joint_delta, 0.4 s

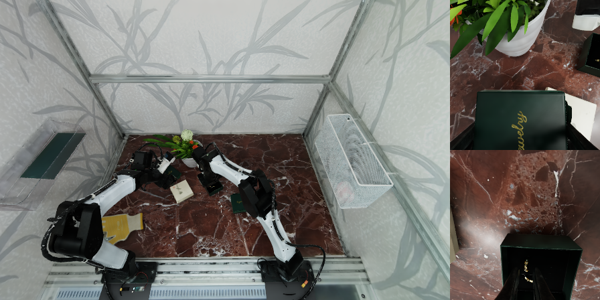R joints 40 133 113 -60 1 8, 375 11 44, 13 9 -99, 53 -85 -1, 17. L joints -8 89 56 -19 15 25, 385 202 110, 53 -35 -77, -61 -79 -5, 85. Camera -115 -59 905, 63 -1 -77, -1 -100 0

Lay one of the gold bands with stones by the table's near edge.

R504527507497503508499 L500500500500500500497
